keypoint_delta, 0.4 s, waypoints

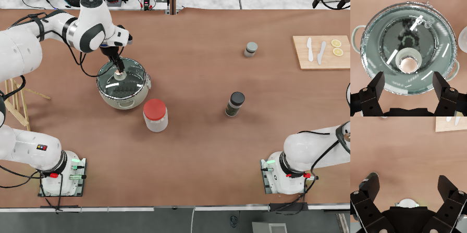R 568 658 724, -1 100 0, 100 1 -7, 88. L -265 900 631, 0 100 0, 61 0 -79, 76. Camera 1148, 0 92 39, 100 0 0

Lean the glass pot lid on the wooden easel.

L500553500502500496497499503
